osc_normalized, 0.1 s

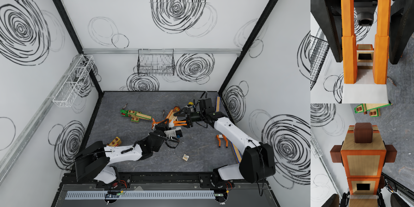R 297 -73 228, 14 90 -40, -31 -34 -89, 63. L 277 -20 216, 88 -46 -13, -31 -34 -89, 32. Camera -126 65 886, 64 -1 -77, 0 -100 1

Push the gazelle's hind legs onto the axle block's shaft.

[0.018, -0.086, -0.001, -0.033, -0.070, -0.026, -0.40, 0.000, 0.000, 0.000, 0.000, 0.000, 0.000, 0.61]
